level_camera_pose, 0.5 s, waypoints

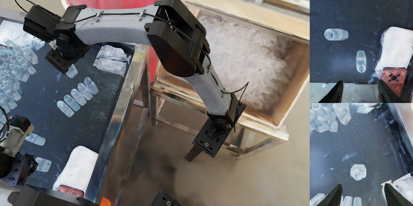R -274 623 402, -38 88 29, 59 -1 81, 67. L -335 609 76, 6 98 17, 97 -1 -26, 56. Camera 732, 0 93 37, 100 0 0
R432656351462588529559499581067 L416652269506598517597499474056

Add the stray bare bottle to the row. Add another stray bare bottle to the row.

R430655350461587530560499580067 L416653270506598517596499473055
